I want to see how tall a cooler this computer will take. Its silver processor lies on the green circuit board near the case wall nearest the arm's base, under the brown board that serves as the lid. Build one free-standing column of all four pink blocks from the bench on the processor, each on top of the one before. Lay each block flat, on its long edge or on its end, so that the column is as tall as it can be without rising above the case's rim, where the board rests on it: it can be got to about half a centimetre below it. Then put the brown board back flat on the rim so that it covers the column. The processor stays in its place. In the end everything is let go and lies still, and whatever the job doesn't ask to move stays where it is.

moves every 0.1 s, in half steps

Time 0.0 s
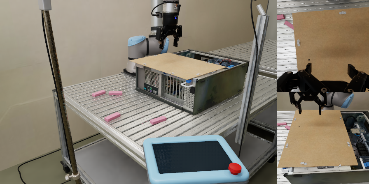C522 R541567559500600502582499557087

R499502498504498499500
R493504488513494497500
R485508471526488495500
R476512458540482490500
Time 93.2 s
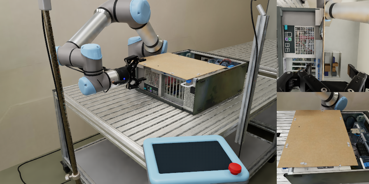C522 R512582527576496564497400498087

done
